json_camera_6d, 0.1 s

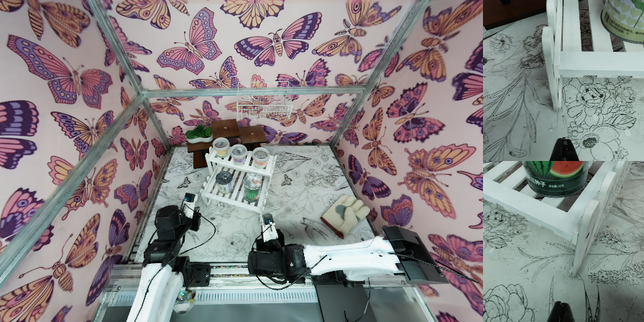R 87 275 638, -19 -24 95, 97 -19 15, 0. L -194 215 696, 24 -23 94, 96 21 -19, 0. Camera 803, -1 -64 -77
{"right": {"position": [0.087, 0.275, 0.638], "rotation": [-0.148, -0.952, -0.266, 0.970, -0.192, 0.147], "gripper": 0.000}, "left": {"position": [-0.194, 0.215, 0.696], "rotation": [0.157, -0.950, -0.271, 0.958, 0.214, -0.193], "gripper": 0.000}}

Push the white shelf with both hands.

{"right": {"position": [0.076, 0.267, 0.634], "rotation": [-0.150, -0.945, -0.292, 0.969, -0.199, 0.145], "gripper": 0.000}, "left": {"position": [-0.192, 0.206, 0.687], "rotation": [0.153, -0.941, -0.302, 0.958, 0.216, -0.188], "gripper": 0.000}}
